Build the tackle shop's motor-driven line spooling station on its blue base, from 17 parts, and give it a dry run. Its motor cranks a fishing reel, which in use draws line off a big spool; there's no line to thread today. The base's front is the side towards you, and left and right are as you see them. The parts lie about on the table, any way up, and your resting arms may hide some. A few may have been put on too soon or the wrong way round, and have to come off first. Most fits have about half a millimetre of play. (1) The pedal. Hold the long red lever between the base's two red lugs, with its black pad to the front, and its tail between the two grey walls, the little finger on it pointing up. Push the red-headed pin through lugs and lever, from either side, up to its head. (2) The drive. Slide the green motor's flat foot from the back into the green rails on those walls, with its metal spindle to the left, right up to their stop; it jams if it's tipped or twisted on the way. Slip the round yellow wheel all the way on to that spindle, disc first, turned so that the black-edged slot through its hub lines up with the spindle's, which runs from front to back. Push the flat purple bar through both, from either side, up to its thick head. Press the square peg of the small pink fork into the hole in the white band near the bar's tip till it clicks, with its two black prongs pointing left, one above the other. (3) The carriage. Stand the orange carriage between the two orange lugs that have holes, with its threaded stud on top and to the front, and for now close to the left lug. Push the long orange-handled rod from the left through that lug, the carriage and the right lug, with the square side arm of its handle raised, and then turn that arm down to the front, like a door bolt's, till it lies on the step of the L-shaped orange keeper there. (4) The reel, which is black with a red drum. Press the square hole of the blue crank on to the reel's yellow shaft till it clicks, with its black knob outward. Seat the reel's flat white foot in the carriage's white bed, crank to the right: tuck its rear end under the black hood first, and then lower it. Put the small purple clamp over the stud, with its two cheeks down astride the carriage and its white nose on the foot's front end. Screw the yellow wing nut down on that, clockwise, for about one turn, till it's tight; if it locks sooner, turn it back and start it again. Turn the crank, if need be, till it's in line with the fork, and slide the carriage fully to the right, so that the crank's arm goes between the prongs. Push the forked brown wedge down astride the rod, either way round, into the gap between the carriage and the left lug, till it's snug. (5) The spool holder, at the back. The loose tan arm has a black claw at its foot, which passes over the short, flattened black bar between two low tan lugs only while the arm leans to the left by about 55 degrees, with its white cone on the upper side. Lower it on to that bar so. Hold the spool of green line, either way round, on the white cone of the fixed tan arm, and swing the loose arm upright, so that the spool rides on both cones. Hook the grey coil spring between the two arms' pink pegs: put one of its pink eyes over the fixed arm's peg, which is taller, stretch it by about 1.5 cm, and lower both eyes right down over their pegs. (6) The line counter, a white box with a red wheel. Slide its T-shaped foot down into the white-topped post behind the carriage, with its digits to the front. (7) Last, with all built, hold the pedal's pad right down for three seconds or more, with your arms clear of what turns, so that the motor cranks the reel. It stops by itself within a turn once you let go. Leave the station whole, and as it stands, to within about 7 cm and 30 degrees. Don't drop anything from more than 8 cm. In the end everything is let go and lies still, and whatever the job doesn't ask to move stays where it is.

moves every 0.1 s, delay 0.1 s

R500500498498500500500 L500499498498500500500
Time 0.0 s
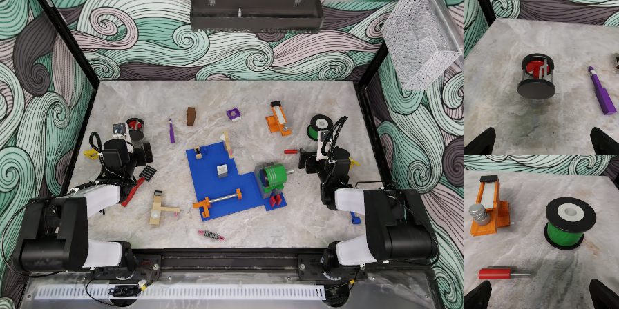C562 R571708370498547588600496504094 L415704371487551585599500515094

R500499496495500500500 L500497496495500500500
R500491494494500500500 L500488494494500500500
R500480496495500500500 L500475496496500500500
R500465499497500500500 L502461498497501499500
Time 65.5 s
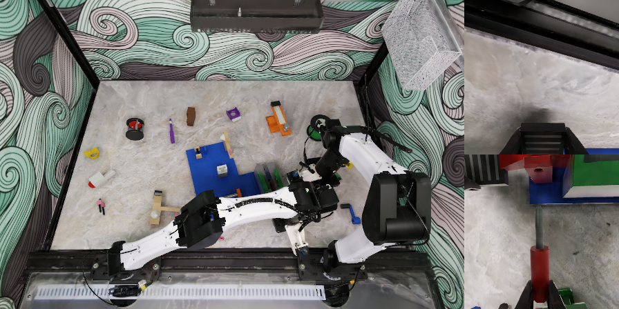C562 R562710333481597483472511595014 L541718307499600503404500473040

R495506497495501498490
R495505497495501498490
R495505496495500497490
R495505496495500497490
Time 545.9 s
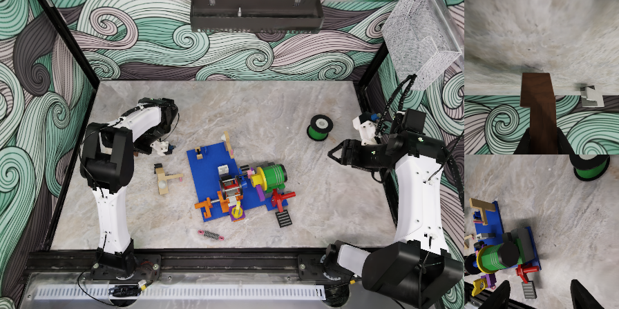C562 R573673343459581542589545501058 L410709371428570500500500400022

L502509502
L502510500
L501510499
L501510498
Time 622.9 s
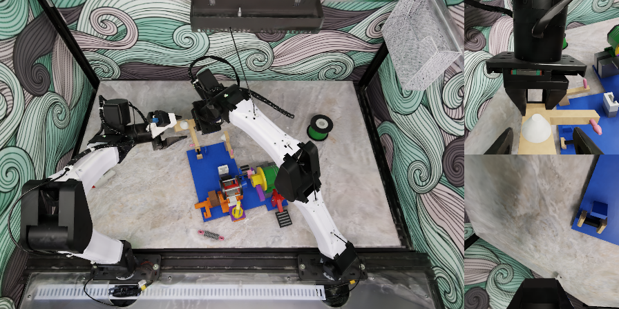C562 R469689381452584526532544416024 L463676371587531539528536411059

L499499503
L499499502
hold
L500499501500500500460
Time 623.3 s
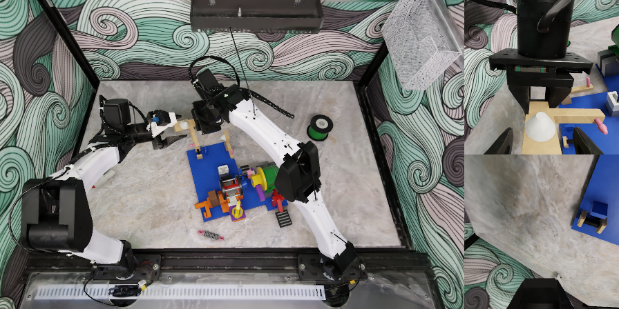C562 R469689381452584526532544416024 L462677372586531541529536411059

L500499500500500500460
L500498500500500500460
L500499499500501500470
L501499499500501500470
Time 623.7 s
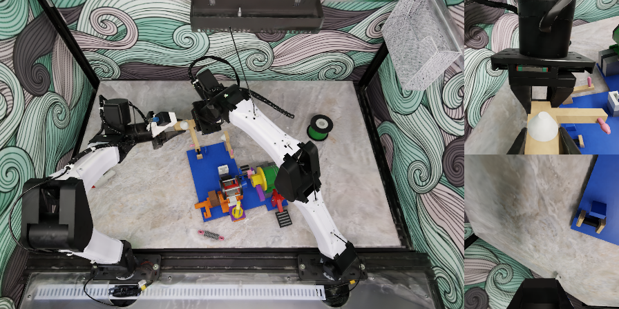C562 R469689380452584525532543416024 L462677372586531541529536412031

L501499499500501500470
hold
hold
hold
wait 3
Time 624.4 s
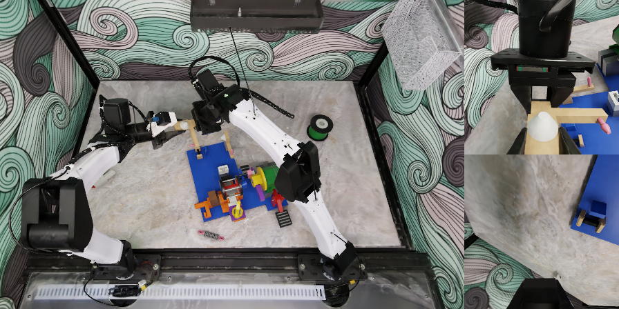C562 R469689380452584525532543415024 L462677372586531541529536411031

L500499500500500500516
L500500500500500500516
L500494501504502496514
L499488501509504492500
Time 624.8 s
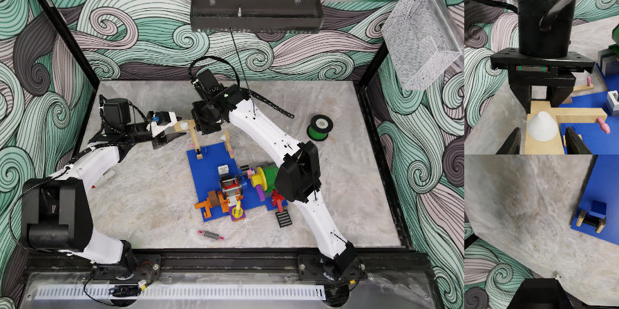C562 R469689380452584525532543416024 L462677372586531541529536411045

L499488500511505489500
L498492498510505488500
L496495497508504489500
L496493497508504489500
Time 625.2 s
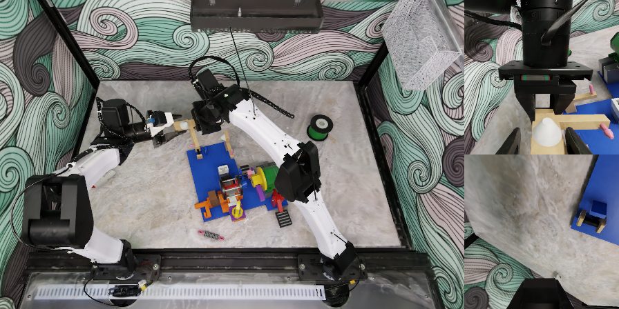C562 R469689380452584525532543416024 L462674372590521539528540413045

L496491496509504489500
L496491495510504489500
L496492494509504489500
L495491494510504490500
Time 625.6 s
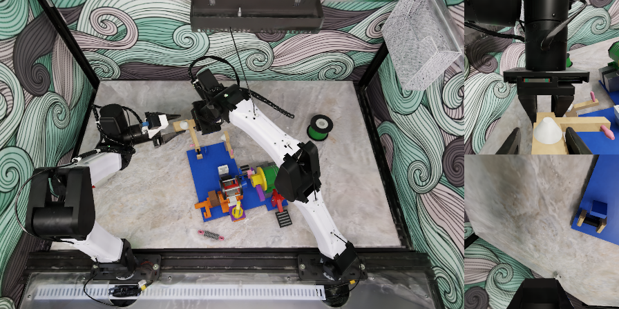C562 R469689380452584525532543416024 L462674372593509536529543415045

L495494495508503492500
L495497495505501494500
L496501496502500496500
L496504497500499496500
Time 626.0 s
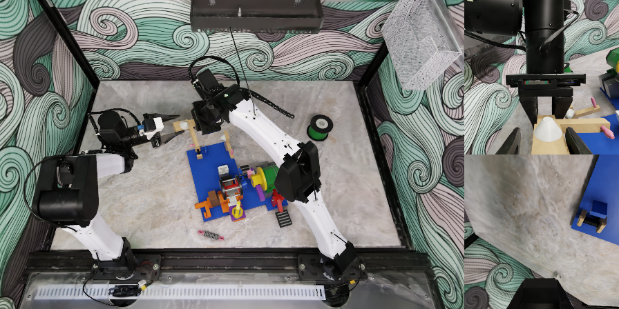C562 R469689380452584525532544416024 L462673372595500533529545416045

L495508498499499497500
L494508499498498497500
L495506498499498498500
L496503498499497498500
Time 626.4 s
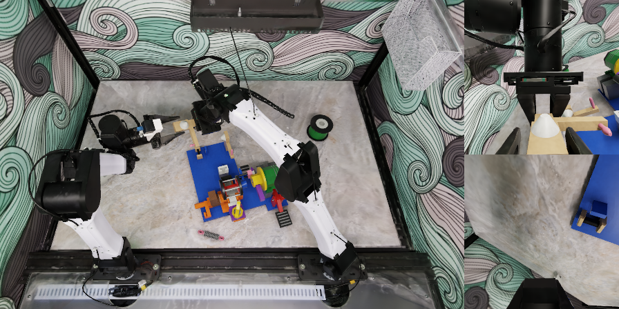C562 R469689380452584525532544416024 L461674372595497531529544415045

L496503498499497499500
L496504499499497499500
L496504499499497499500
L496503500499497499500
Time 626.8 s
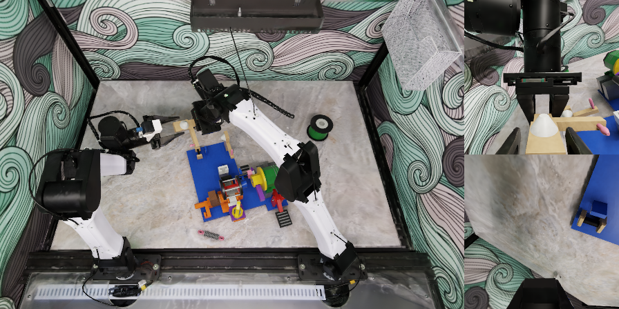C562 R469689380452584525532544416024 L461675371595497531530544415045

L497502501
L498501502
L499501502
L499501502
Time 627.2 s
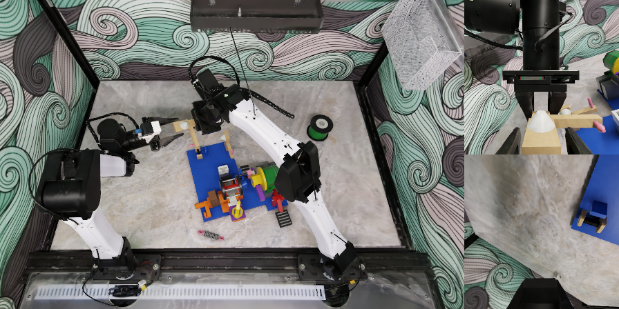C562 R469689380452584525532544416024 L461675370595496532530544415045

hold
hold
hold
hold
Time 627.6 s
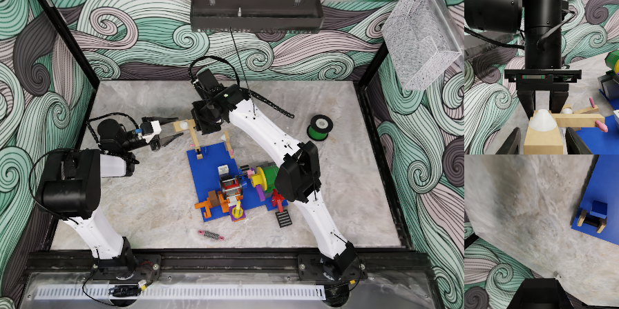C562 R469689380452584525532544416024 L460675371594496533531544416045

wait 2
L499501500
L499501500500499500460
L499501500500499500460
L500500500500499500471
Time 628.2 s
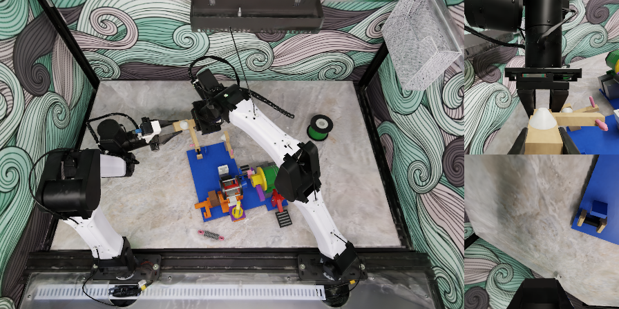C562 R469689380452584525532544416024 L460675371594496534532543416030

L500500500500500500471
L500500501500500500471
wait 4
R500499500500500500516
R500499500500500500516
R500499500500500500514
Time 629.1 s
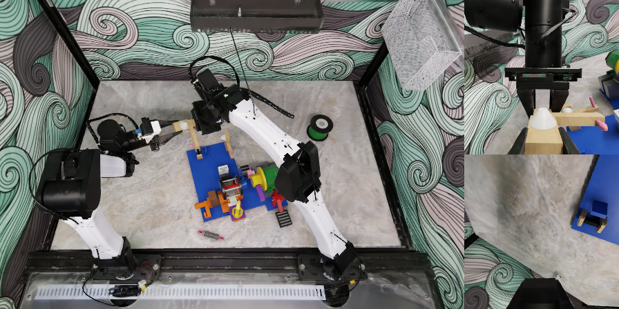C562 R468688380452584526532544416038 L460676371594496534532543416030

hold
L500498500
R500502499 L500498499
R506497496499499498500 L500498499
R511491493 L500498499
R524487491498499494500
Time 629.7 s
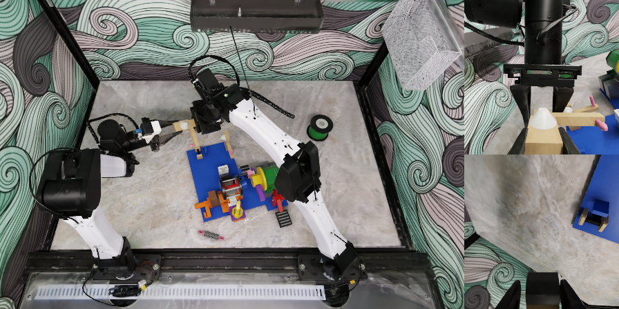C562 R468688380452584526532544416038 L460676371594496534532543416030

R536484490498499491500 L500498499
R547494496497500486518 L500505501496500501490
R553505501497501483518 L499511503492500501490
R555516504497501480509 L499516504489500502490
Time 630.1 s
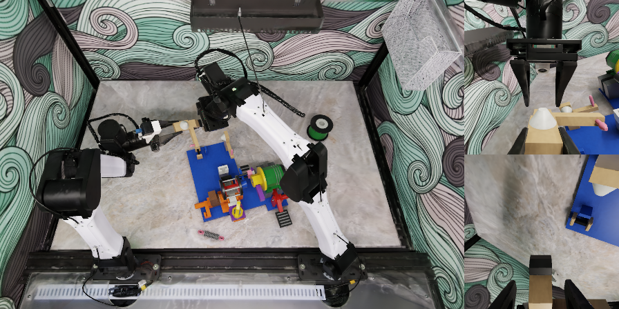C562 R478682380458587526534542416055 L460678371594498534532539414030

R544518501496500482500 L499512504491500502490
R544518499496499482517 L499511504491500503490
R545518498495499482518 L498510504491500503490
R550522499494499481509 L498510504491500503490
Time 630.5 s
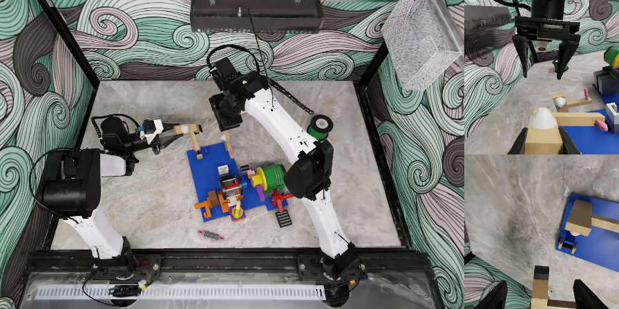C562 R489684382469591526537537415068 L460683372594503535532530410030

R556522499492499480518 L498508502491500503490
R558522497491499479517 L498507500491501503490
R557522495490498479509 L498506498492501503490
R556522495490498479500 L499504496492501503490
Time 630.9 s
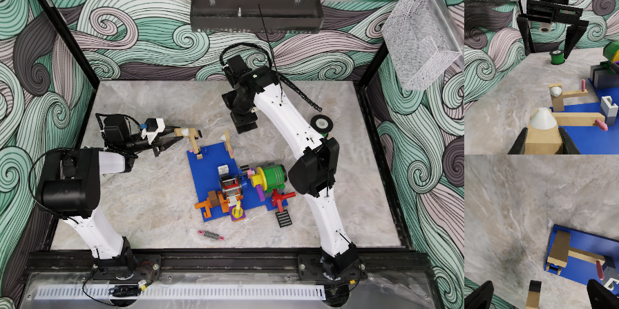C562 R503686384482595524541529414090 L459688373593510534532518407030

R556523495490497478500 L499502494492502503490
R554524495490497479500 L499501494492502502490
R554525497490497479500 L499499494494502502490
R554525499491497480500 L499498493494502502490
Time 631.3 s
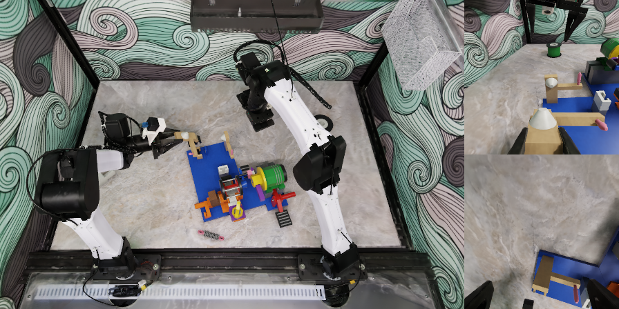C562 R517686386496598522545521413090 L458692372593517532532508405030

R554526500491496480500 L500497493495502501490
R555527503492496480500 L500494494497503501490
R554526505493497481500 L500493494498503501490
R553524508495497482500 L500492495
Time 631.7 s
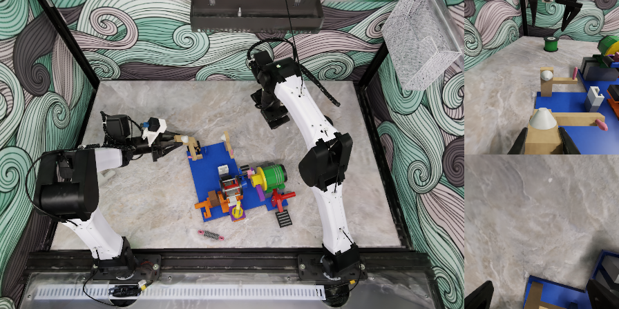C562 R531688389509597521548514414090 L458694370593521530531500405030

R552522512498497483500 L501492496500502500490
R551520514501497484500 L501492496
R550516516503497485500 L501491497
R550509515505497485500 L503492498503502499490
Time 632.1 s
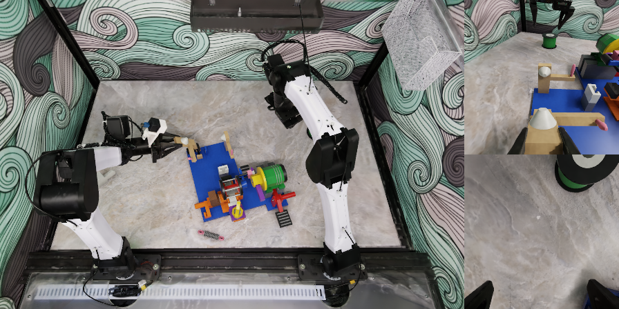C562 R545694393521596520550507414090 L457696369593523529531497405030

R550505514505498485500 L504494499504502499490
R551506511504498485500 L505496500505503499490
R549508506503499486500 L505499499504503499490
R545510502501499486500 L506502497502503499490
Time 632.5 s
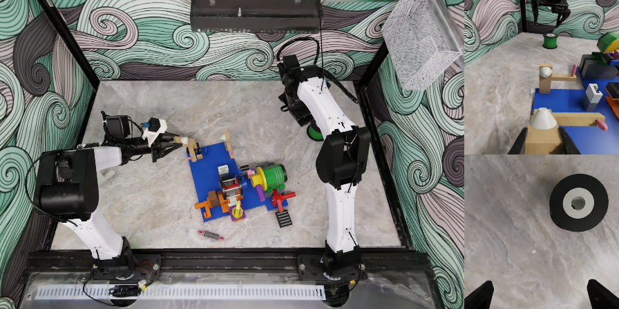C562 R559696398530591527552508415090 L457695370593523530531499405030

R539509500500499488500 L506505496501503499490
R531506500500499489500 L506507496500503499490
R526507496499500491500 L505506495500503499490
R522507492497501492500 L505504495500503498490
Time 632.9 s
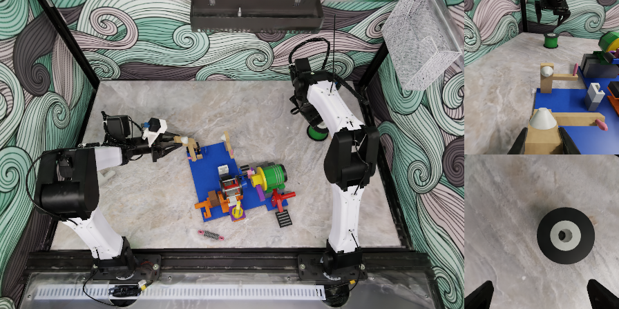C562 R570697400538588529552506415090 L457696370593523530531500405030

R520508490496501493500 L505502495501503498490
R518508490496501494500 L505502495500503498490
R518508489496501494500 L505502494500503498490
R517508489496501494500 L505502494500503498490
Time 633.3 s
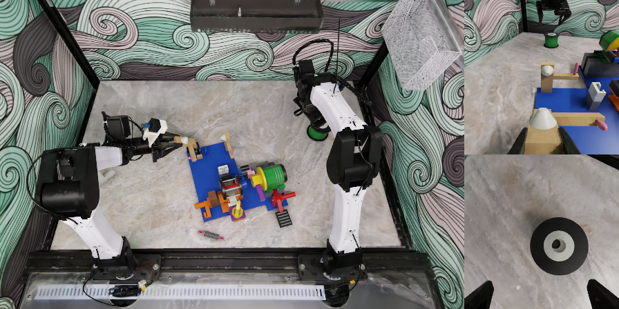C562 R574698399540587529552504415090 L457697370592523530531500405030

R517508489496501495500 L504501495500503498490
R515508489495501495500 L504499496
R513507490495501495500 L503497497
R511507490496501495500 L503497497
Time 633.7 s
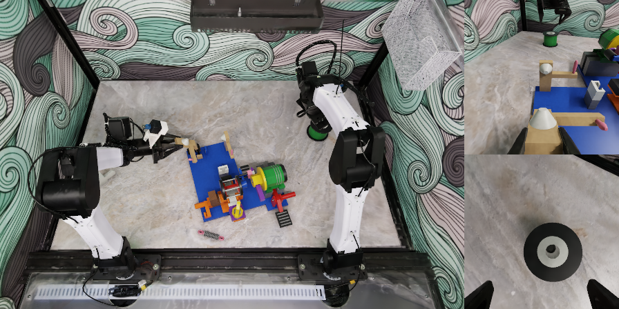C562 R576699398542586529551504414090 L458698370593523530531499405030

R509507490496500496500 L502497498
R508507490496500496500 L501498498
R508506491496500496500
R508506492496501496500
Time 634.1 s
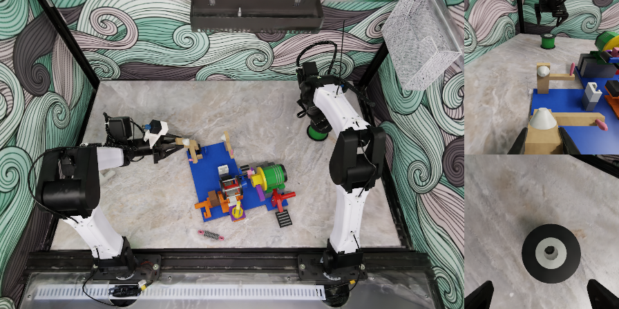C562 R576699398542586529551503414090 L458697369594521528529500404030

R507506492496501497500
R505504494497501498500
R503504494497500498500
R502503496
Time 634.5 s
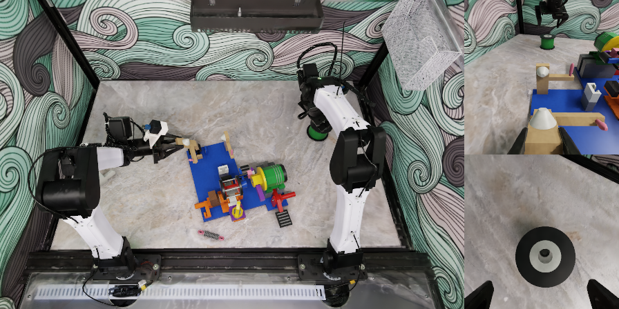C562 R578700397545585527551501414090 L459697369594521528529500404030

R500501497
hold
hold
hold
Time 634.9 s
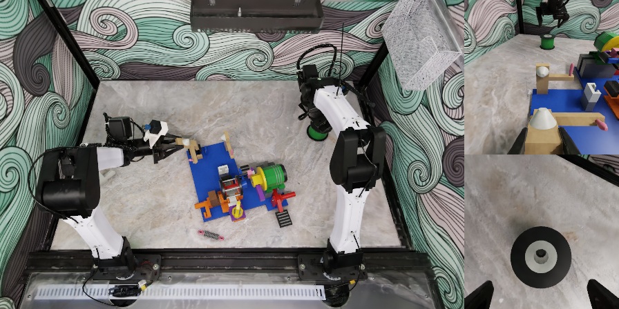C562 R578700396545585525551498414090 L459697369594521528529500404030

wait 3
L499501500
L498502501
L498503500
L498504500
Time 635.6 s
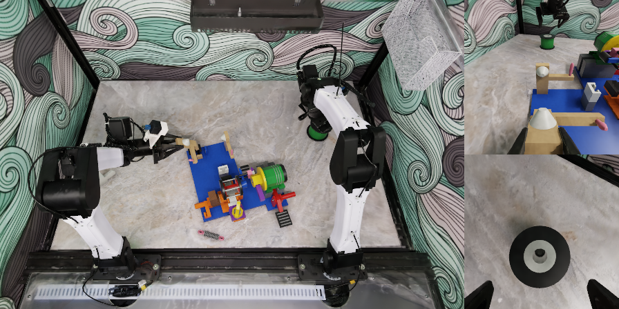C562 R578700396545585525551498414090 L459697369594521528528500404030

L499505500
L498506499
L498505499
L499504499
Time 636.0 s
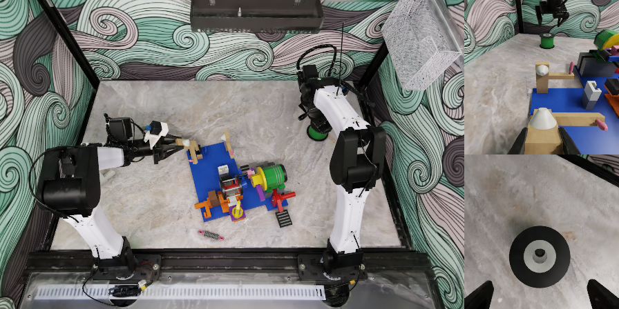C562 R578700396545585525551498414090 L459698369594521528528500404030

L499503500
L498502500
L498502500
hold
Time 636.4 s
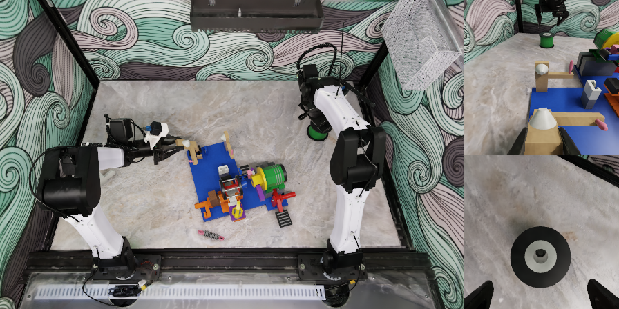C562 R578700396545585525551498414090 L459698369594522527528500404030

hold
hold
hold
hold
hold
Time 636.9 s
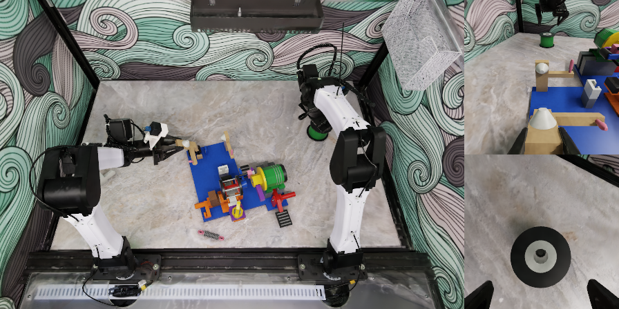C562 R578700396545585526551499414090 L458699369594521527528499404030

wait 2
L500500501
L500501501
hold
L500502501
L500502501
L500502501
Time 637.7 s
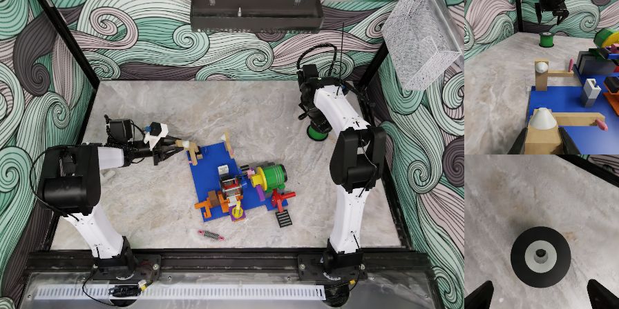C562 R578700396545585526551499414090 L458699368594521527528499404030

L501503501
L501504502
L502505501
L503505501
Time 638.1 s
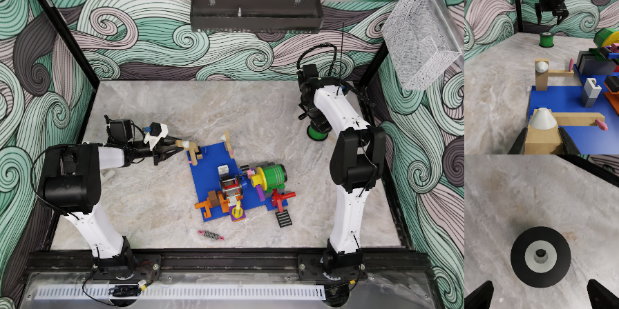C562 R578700396545585526551499414090 L458700369594521527528499404030

L503504500
L503504500
L503504500
L503505500
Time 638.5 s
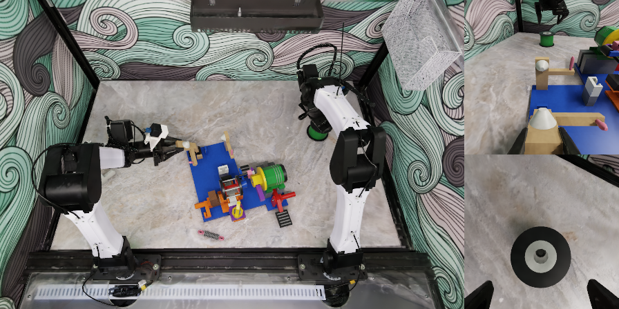C562 R578700396545585526551499414090 L458701369594521527528500404030

L503505500
L503505500
L503505500
L502504500
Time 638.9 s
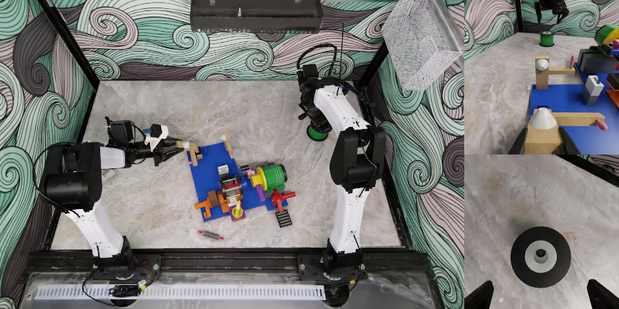C562 R578700396545585526551499414090 L458702369594520527528500404030

L502503500
L502503500
L503503500
L502503500
L501503500
